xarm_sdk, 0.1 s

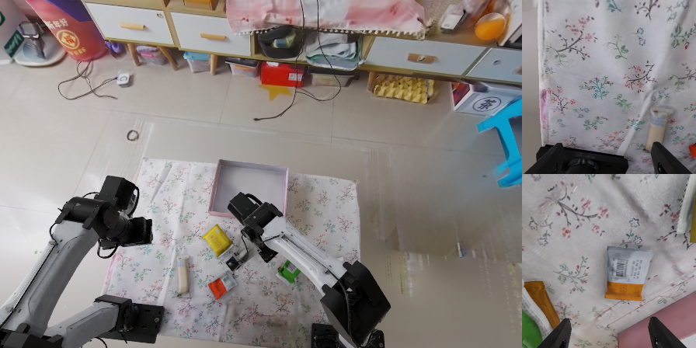R 231 -49 67, -1 -2 -100, 69 72 -2, 68. L 198 297 124, -1 0 -100, 23 -97 0, 75. Camera 70 -48 920, 41 3 -91, 10 -99 2
right.set_servo_cartesian([231.5, -48.8, 66.9, -178.9, 0.4, 136.4])
right.set_gripper_position(609)
left.set_servo_cartesian([198.1, 297.3, 123.7, -179.8, 0.3, 13.1])
left.set_gripper_position(675)

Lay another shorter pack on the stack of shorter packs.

right.set_servo_cartesian([238.1, -33.6, 49.7, -180.0, 0.5, 133.8])
right.set_gripper_position(615)
left.set_servo_cartesian([198.2, 297.5, 123.7, -179.8, 0.3, 13.1])
left.set_gripper_position(684)
